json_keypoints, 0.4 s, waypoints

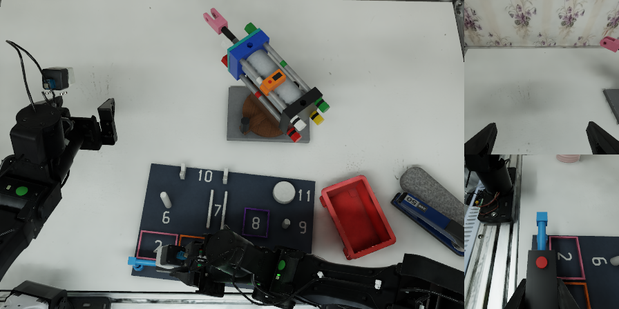R 90 71 78, 7 81 -58, 100 -8 0, 26. L 357 237 207, 87 -10 -47, -8 -99 7, 90. Camera -23 -23 990, 34 0 -94, 1 -100 1
{"right": {"points": [81.5, -26.7, 147.5, 66.8, 72.6, 78.0, 112.3, 68.8, 77.9]}, "left": {"points": [251.6, 249.3, 263.5, 352.4, 182.4, 210.6, 360.7, 291.8, 202.5]}}

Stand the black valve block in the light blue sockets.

{"right": {"points": [80.0, -28.1, 146.1, 79.2, 68.9, 74.8, 99.1, 67.0, 74.8]}, "left": {"points": [251.6, 249.3, 263.5, 352.4, 182.4, 210.7, 360.8, 291.8, 202.6]}}
